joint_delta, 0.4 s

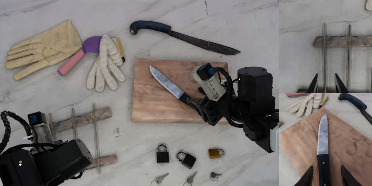R joints 12 76 28 5 -25 -21, 307 -167 77, 55 54 -64, 70 -72 -1, 48. L joints -59 62 28 -45 -35 -72, 172 204 56, 56 16 -81, 28 -96 1, 27. Camera -1 1 723, 44 -2 -90, -1 -100 2

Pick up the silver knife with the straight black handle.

R510492521460477478499 L480509514460504461499
